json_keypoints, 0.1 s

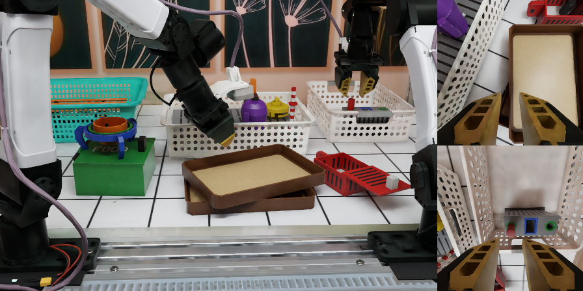R 475 -313 119, 16 0 -99, -3 -100 0, 32. L 268 9 83, 20 -45 -87, -92 -39 0, 24. Camera -572 51 403, 93 -4 -37, -4 -100 0
{"right": {"points": [455.8, -313.2, 237.4, 475.7, -287.4, 119.0, 474.2, -339.6, 118.9]}, "left": {"points": [244.8, 63.6, 187.8, 248.0, 0.6, 83.4, 288.5, 17.8, 83.5]}}

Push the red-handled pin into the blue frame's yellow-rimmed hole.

{"right": {"points": [461.3, -311.1, 221.8, 483.2, -285.9, 103.7, 481.6, -337.7, 103.7]}, "left": {"points": [244.8, 63.6, 187.8, 248.3, 0.7, 83.4, 288.2, 17.7, 83.5]}}
